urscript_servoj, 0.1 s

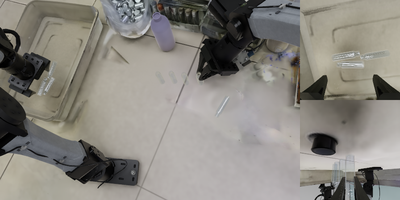R joints 38 123 87 -44 -41 107, 275 42 53, -30 60 -74, -91 -42 2, 16. L joints 41 101 69 -45 -8 -28, 260 564 68, 8 24 -97, 94 -35 -1, 81. Camera -8 -12 696, 30 28 -91, 10 -96 -26
servoj([0.6568, 2.1393, 1.5212, -0.7720, -0.7178, 1.8691]) # right
rq_move(211) # right
servoj([0.7126, 1.7589, 1.2029, -0.7910, -0.1332, -0.4847]) # left
rq_move(30) # left

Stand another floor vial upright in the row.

servoj([0.6488, 2.1428, 1.5207, -0.7697, -0.7300, 1.8659]) # right
rq_move(255) # right
rq_move(29) # left
